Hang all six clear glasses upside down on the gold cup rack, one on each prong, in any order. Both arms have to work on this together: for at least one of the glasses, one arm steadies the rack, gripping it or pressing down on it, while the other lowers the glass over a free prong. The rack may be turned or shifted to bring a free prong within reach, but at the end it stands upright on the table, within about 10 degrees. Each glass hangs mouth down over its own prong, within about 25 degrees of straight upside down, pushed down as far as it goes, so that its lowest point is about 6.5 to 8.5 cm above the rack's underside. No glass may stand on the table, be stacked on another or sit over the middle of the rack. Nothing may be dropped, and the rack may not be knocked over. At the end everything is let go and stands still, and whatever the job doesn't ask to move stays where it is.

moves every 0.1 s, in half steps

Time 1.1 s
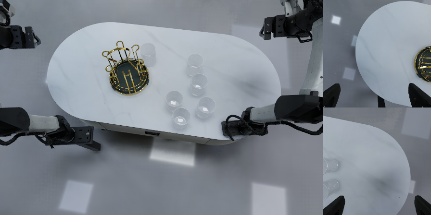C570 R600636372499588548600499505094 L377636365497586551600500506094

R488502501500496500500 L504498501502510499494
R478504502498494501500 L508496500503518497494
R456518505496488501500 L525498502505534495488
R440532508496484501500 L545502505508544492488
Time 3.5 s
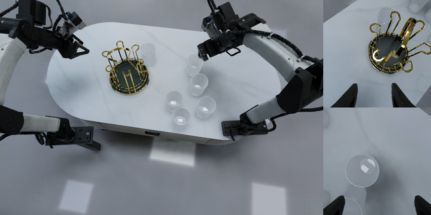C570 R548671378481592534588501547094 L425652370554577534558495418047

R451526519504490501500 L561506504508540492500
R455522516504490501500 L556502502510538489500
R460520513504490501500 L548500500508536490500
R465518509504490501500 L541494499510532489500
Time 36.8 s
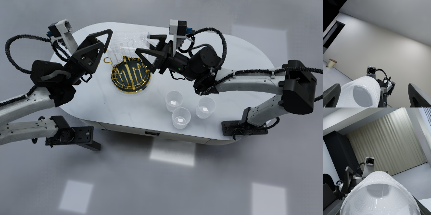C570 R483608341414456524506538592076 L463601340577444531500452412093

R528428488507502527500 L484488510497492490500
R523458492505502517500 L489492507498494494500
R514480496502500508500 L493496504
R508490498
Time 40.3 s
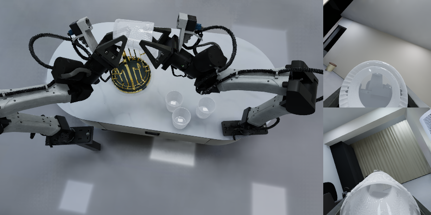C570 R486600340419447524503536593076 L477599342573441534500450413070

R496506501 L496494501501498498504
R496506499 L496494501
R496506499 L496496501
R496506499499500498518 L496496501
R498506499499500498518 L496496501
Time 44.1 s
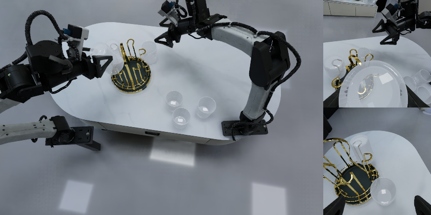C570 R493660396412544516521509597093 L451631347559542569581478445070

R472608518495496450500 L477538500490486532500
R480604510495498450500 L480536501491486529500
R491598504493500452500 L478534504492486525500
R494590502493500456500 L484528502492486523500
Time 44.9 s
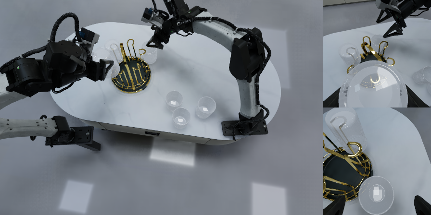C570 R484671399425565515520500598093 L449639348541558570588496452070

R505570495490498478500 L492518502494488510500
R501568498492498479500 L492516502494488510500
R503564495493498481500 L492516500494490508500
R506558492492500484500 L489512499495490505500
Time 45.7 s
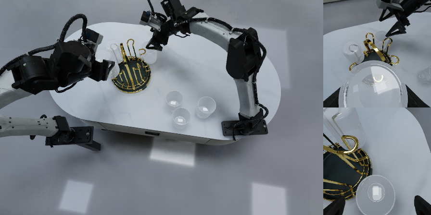C570 R484676399428568515520499598093 L449641349535562570589501455070

R509544494493500487500 L491506498496494501500
R507530494494500491500 L491506498498494501500
R505510497 L495504497
L498502499
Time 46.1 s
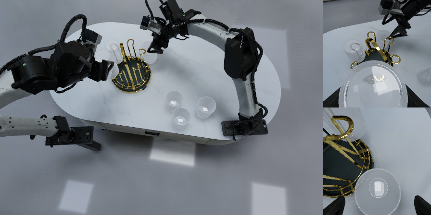C570 R485681398432572512520502598093 L448641349534562571590500457070

R500496500
R499494502
R499494502
R499496502
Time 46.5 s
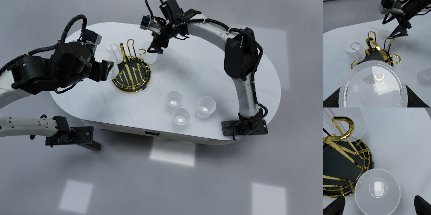C570 R485681399432572512520502598093 L448641349533562571590500457070

R500498500
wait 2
R493512498 L504508509
R489526497502500501500 L509514518
R481548499 L515524525
R478570502 L517532526
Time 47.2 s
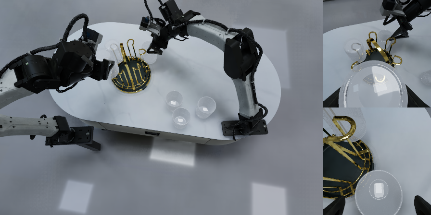C570 R483682398432572512519501598093 L448642350532562571591501459070

R477578506 L521542525
R478578510 L523548523500506500500
R484560508 L524548519499508498500
R487544507 L524546512499508498500
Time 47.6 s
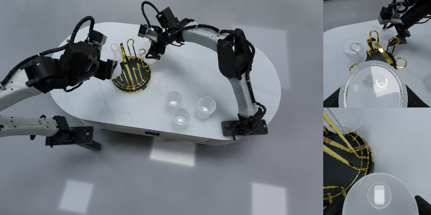C570 R481692398432573512518501598093 L449648353530563572592502460070

R491528504502504501494 L523542508499508496500
R493520504502504501494 L523542508499508496500
R494520502501504502488 L520552507499508496500
R496520501498504501488 L518562504499508498500
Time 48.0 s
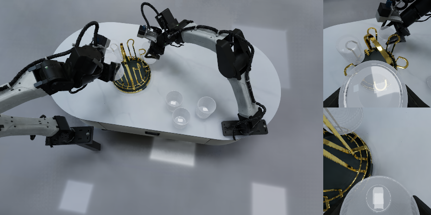C570 R480693399432572513518500598084 L451652354531563572591501459070

R498522501498504501488 L517576502499508498500
R500522500498504501488 L516586498499506498500
R500504500498502501488 L516584498501506496500
R503488497498502499494 L516578498501506496500
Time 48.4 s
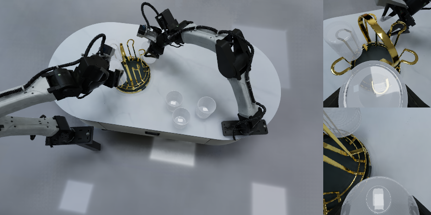C570 R479693399431571514520499598077 L451666354530564571591502459070

R507472496511496501494 L514568498503506495500
R511456495522494506494 L516560498503506495500
R528444488537490513504 L516548498503506495500
R541432483550488516500 L514538498503504495500
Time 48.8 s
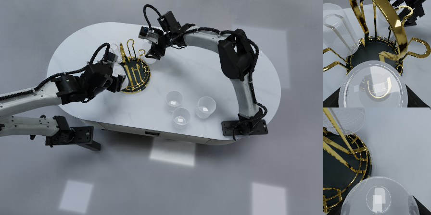C570 R480692398429568516518495598077 L451674354531564571591502459070

R555418481557486518500 L512524499503504495500
R559404487564486522500 L510516497503504495500
R559390488567486526500 L508512498501504496514
R562376492570486529500 L505512497501504498509
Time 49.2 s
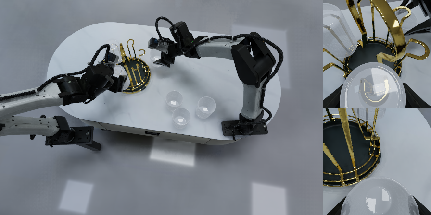C570 R492691388425562523510476597077 L453675355533561572591500458077

R543374507562490529500 L503516495500504500505
R535358505565490533500 L498524492497504505500
R529340499570486537500 L493528489495504505500
R518346499561488535500 L493526489496504507500
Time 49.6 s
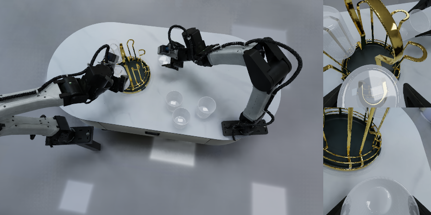C570 R500689384422555530508462592077 L453675355533561572591499458079

R503354512550490532500 L496518493495504505500
R493364520545492529500 L501508496
R508360498550488532500 L500492492
R525348477561486534500 L496478486
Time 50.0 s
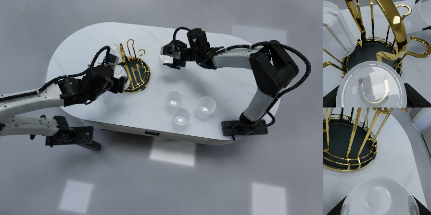C570 R502684383419548533508453588077 L453677354533562572591500458079

R520352480556488533500 L497478488
R508352492554488531500 L497470490
R506340484561488535500 L496434486498500492500
R516332460568486538500 L496400478496500486500
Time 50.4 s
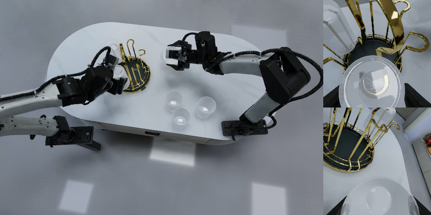C570 R506677378415539536508442581077 L452674352533563571590502457079

R513344463561488534500 L497408480498500486500
R502354483552490532500 L494440487497498490500
R495344474558488532500 L496446486487496483500
R498336447567486534500 L504418484480496472500
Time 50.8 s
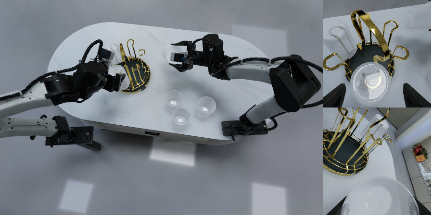C570 R508670374412529538510433573077 L453664351537561570590495456079

R499346449560488532500 L509416487484496469500
R498356468553490529500 L506438490489496476500
R495348466558494532500 L504438491483496474500
R496338445565494534500 L514410492477498467500
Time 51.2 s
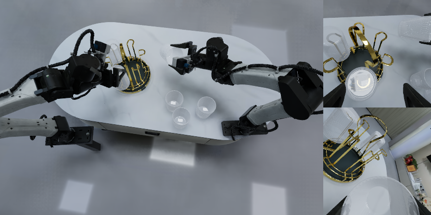C570 R507663369409521537509425565077 L455655349544559568589484457079

R499344449561494534500 L516408498481498468515
R502354468552496532500 L510440499486498477515
R501346467557500535500 L514452496480500478509
R493336444565498534500 L524426498474500472500
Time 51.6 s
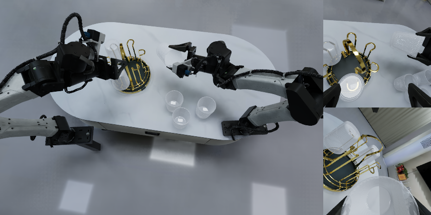C570 R504655361407511534510416554077 L458642350552556564585468459093

R496342447561498534500 L523422500480500472500
R507354465550500534500 L514444496486500479500
R507348465553504538500 L515446494479502477500
R496332447562504539500 L527416499473502468500
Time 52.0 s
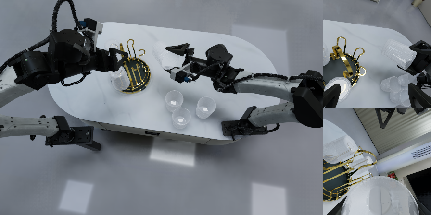C570 R501648354405503531511410542077 L462632350559553561580455461093

R499338451558502538500 L523416502478502471500
R512346466550502539500 L514444496484502479500
R525356493539508537500 L500490492485502491500
R515334477549508543500 L514462496479504483500
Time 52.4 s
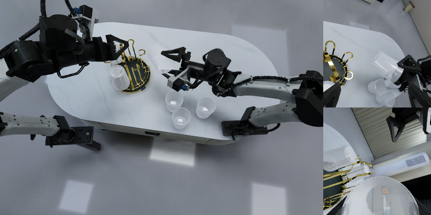C570 R498645348404498527511406532077 L465623350565550558575445463093

R514338476546506542500 L512458499483502484500
R517340479542504543500 L511458501488502485500
R522346488536504542500 L501482496491502490500
R526354495532506541500 L497492497490500494500
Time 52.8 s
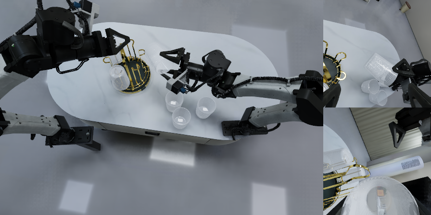C570 R496643346404495526512404526077 L467619350568548555571440464093

R526356495531506539500 L496490499493498496500
R513330472545504544500 L511450501485502483500
R513342470542502543500 L513448501487502483500
R499350451548498541500 L525424502484506471500
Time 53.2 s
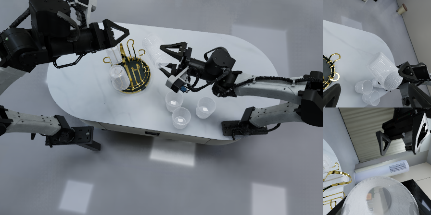C570 R496629344405481525523404513077 L468613351571545553567434467093

R491376444550498534500 L532424496477510469500
R486392446554498531500 L539418498474512464500
R483400453556498531500 L540420496473512460500
R490422472549500528500 L534448489475512467500
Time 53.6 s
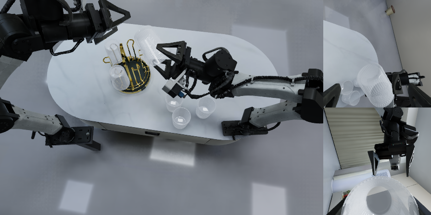C570 R492616337407466516534406493077 L473601352580537546553420472093

R494436479542500524500 L532460489478510473500
R501450481530498519500 L523472494487508481500
R506458482523496515500 L516476498494506485500
R506464484516496512500 L510478499499504488500
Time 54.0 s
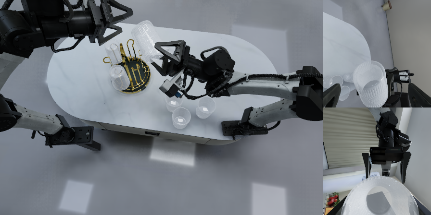C570 R491613336409460512538409482077 L476599350584536540547415478093

R505470486511496511500 L507478502501502489500
R505474488509496510500 L507478504504500491500
R503476489509496510500 L505480505504500493500
R504480491506496509500 L505482505504500493500
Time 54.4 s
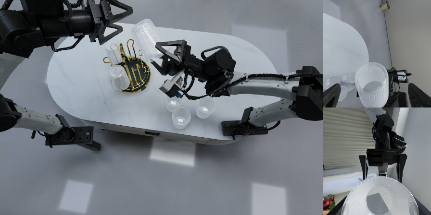C570 R492610335411457510541411480077 L476598350585534540545414478093

R502486493503498505500 L503486503
R501494496 L503492503
L501496502
hold
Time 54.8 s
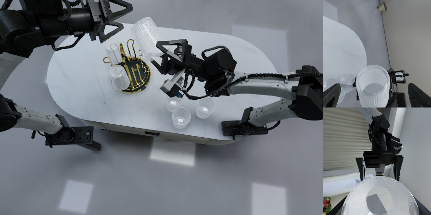C570 R492609334411454509543412478077 L477596351586532541543413477093

R498504501
R499504502
R499504502
R499504502
R499504502
R499504502
R499504502
R499504502
R499504502 L518514504
R499504502 L535526507498496501500
R499504502 L553536498
R499504502 L563548489
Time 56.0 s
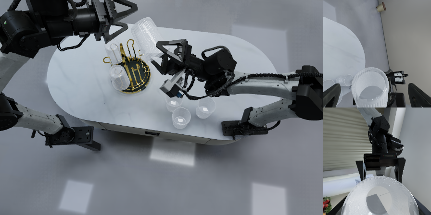C570 R492609334411454509543412479077 L480597351586530540542412477093

L561552488
L552546494501492504500
L537536500502492501500
L530532502502492501500
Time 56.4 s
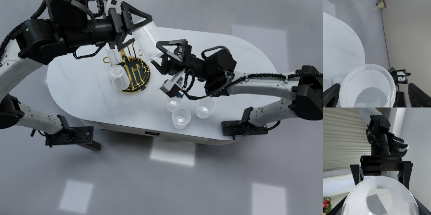C570 R492609334411454509543412479077 L489602348587531539542412477093

L518526506501492502494
L512522505501492504494
L507522504501494504488
L507524502499496504488
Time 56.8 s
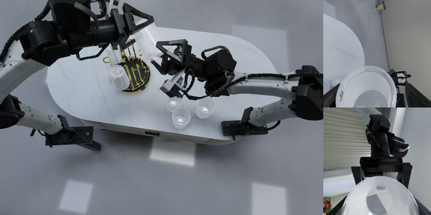C570 R492609334411454509543412478077 L490603348586530541542412477082

L507524502499496504488
L506520500501496504488
R498504501 L506516500501498504488
R498504501 L504510499501498502488
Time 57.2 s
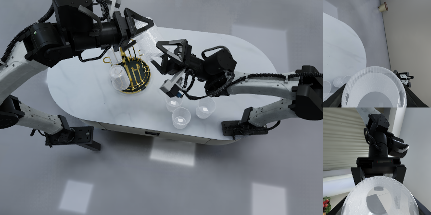C570 R492609334412454509543413478077 L490605348585532542543413478068

L502506499501500502488
L502506499501500502494
L502506499501500502494
L502506499501500502494
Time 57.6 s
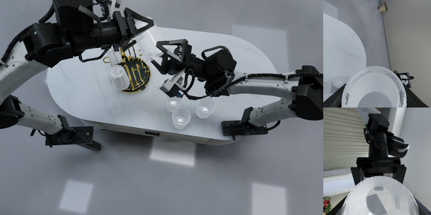C570 R492609334412454509543413478077 L490605348585531542543413478068

L502506499501500502504
L501506498
R498504499 L501506498
R499504498499498498518 L501506498
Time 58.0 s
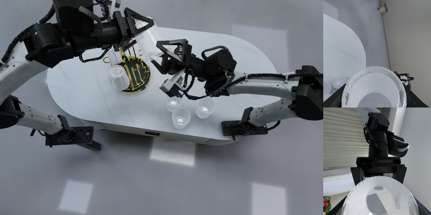C570 R492609334412454509543413478079 L490605349585531543543413478068

R499504498499498498518 L501506498
R499504498499498498512
R501504498 L492480502
R508506490 L481470515
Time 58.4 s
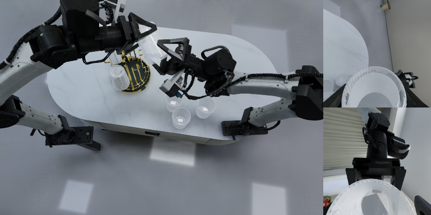C570 R492609334411455509543412478093 L492608348584534541546414479068

R512510482 L474462528
R519518470 L456460545511506503500
R529524461 L440458563518510512500
R530522465 L445464556520512511500
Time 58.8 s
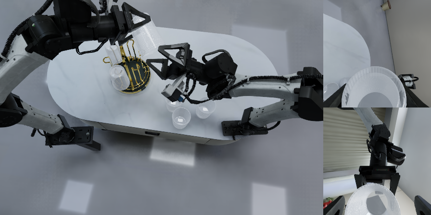C570 R493611330411456507542412480094 L486606356583536542549416476068

R527508470498498501500 L441484543521518515500
R521510478493498498500 L441496520523528517500
R515520479488496493500 L439496512524532514500
R511526472482494486500 L431496512528532511500
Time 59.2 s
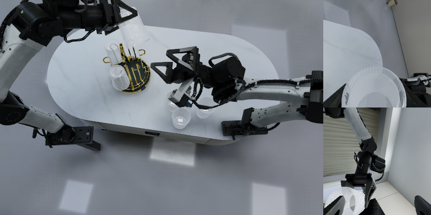C570 R497607325413452503547414480094 L477609364581543540556424468068

R504532470478492481500 L427500505529532509500
R501536467476492479500 L424508495529534509500
R500538467475492478500 L421510484531536508500
R498538468475492476500 L421502475535538505500
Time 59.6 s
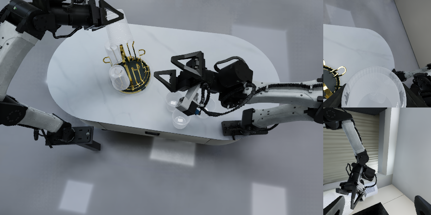C570 R500604316411454499546412490094 L463617371580547537560434454068

R498538468475492476500 L424500471538538502500
R500532467475492476500 L427504468539538500500
R501526467475492476500 L429510465539540500500
R503522472477494477500 L439506466539538498500
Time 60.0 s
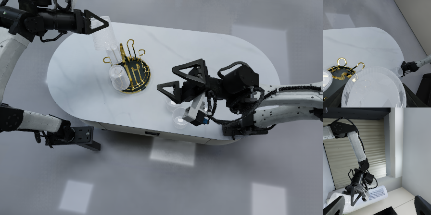C570 R501605308409460496540408502094 L449624372581547534557445439068

R505514474478492479500 L443508463541538497500
R507512471476492479500 L444512459543540497500
R503514479478494481500 L456504458538536494500
R504514476478492481500 L458506457540536494500
